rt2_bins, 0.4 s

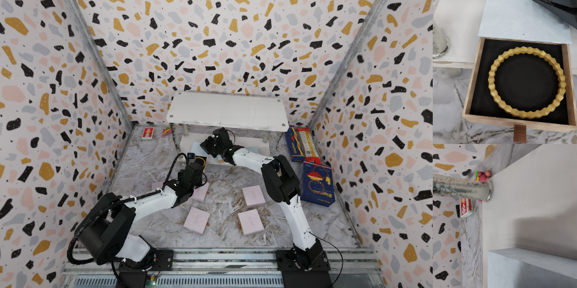R 510 107 111, 58 65 -49, -9 -55 -83, 2. L 344 146 111, 80 -2 -60, -2 -100 1, 42. Camera -117 52 870, 64 -2 -77, -1 -100 2

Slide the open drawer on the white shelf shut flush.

0 128 128 128 128 128 128 244 136 125 101 134 93 105 137
